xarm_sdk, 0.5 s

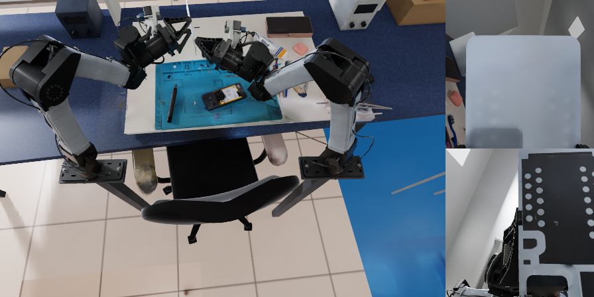R 313 36 259, 42 86 27, 37 11 -92, 4. L 379 72 254, 56 -81 16, -39 -9 92, 70. Camera -281 -17 815, 40 -2 -91, -2 -100 1
right.set_servo_cartesian([312.5, 35.7, 258.7, -73.6, -16.2, -30.7])
right.set_gripper_position(37)
left.set_servo_cartesian([378.9, 72.0, 253.6, 80.2, -21.5, 38.5])
left.set_gripper_position(650)

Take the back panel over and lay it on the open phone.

right.set_gripper_position(221)
left.set_servo_cartesian([378.9, 72.0, 254.2, 80.0, -21.2, 38.6])
left.set_gripper_position(575)
